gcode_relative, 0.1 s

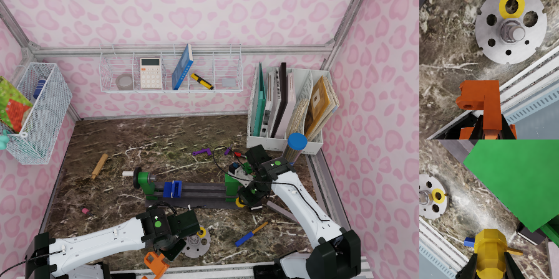R 225 -183 155, 2 29 -96, 61 -76 -22, 28. L 92 71 134, 5 1 -100, -68 -73 -4, 14. Camera -88 -45 979, 57 -3 -82, -5 -100 0

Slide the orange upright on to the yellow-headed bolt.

T1 G91 G1 X0.0 Y0.0 Z0.0 A0.0 B0.0 C0.0 S0.0
T2 G91 G1 X-2.0 Y-4.0 Z0.7 A0.8 B-0.4 C-3.8 S0.0
